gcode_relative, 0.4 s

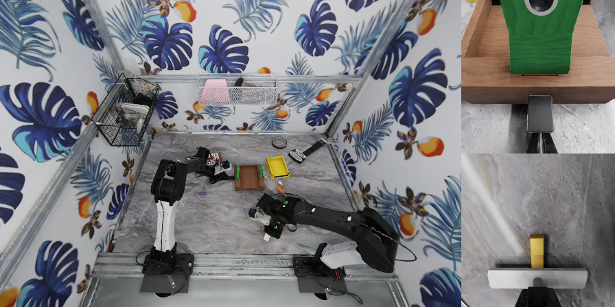R 139 -121 40, 3 8 -100, 90 -44 0, 16. L 408 77 23, 2 -81 -58, -100 -3 1, 3. Camera -137 54 907, 63 0 -78, 1 -100 0

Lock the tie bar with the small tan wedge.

T1 G91 G1 X1.3 Y-11.8 Z13.8 A-0.1 B0.1 C1.5 S0.5
T2 G91 G1 X0.0 Y0.0 Z0.0 A0.0 B0.0 C0.0 S3.1
